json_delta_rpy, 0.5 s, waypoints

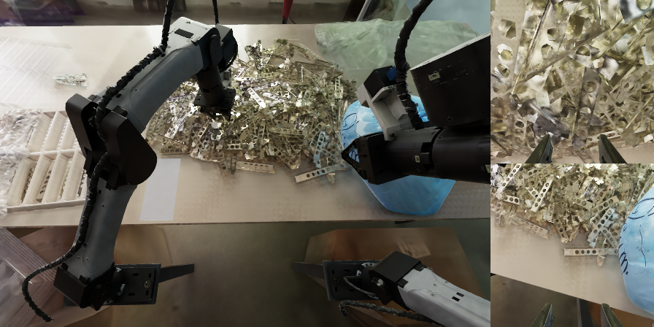R 217 -207 261, 47 13 -87, 27 -96 0, 40. L 436 57 86, 3 -10 -99, -23 -97 9, 41. Camera 54 -7 568, 42 -1 -91, -2 -100 0

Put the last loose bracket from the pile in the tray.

{"right": {"position": {"x": -0.4, "y": -0.2, "z": 0.4}, "rotation": {"roll": 0.1, "pitch": 0.1, "yaw": 0.1}}, "left": {"position": {"x": -11.6, "y": -9.0, "z": 8.1}, "rotation": {"roll": 1.3, "pitch": -0.3, "yaw": -8.1}, "grip": 0.45}}
